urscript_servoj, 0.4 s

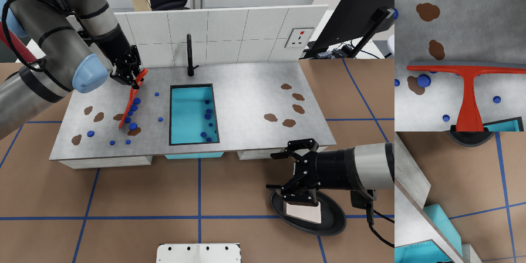R joints 22 -94 130 -43 98 -170, 286 -184 253, 21 61 -76, -95 32 -1, 80. L joints -56 -133 -92 -82 -136 232, 587 190 261, -6 -19 -98, 98 -22 -2, 35. Camera 154 -2 700, 49 0 -87, -2 -100 -1
servoj([0.3888, -1.6343, 2.2687, -0.7567, 1.7161, -2.9586]) # right
rq_move(22) # right
servoj([-0.9814, -2.3272, -1.6054, -1.4321, -2.3783, 4.0525]) # left
rq_move(153) # left

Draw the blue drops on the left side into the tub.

servoj([0.3794, -1.6999, 2.2704, -0.7285, 1.7181, -2.9705]) # right
rq_move(20) # right
servoj([-0.9485, -2.3630, -1.5938, -1.4452, -2.3600, 3.9756]) # left
rq_move(255) # left
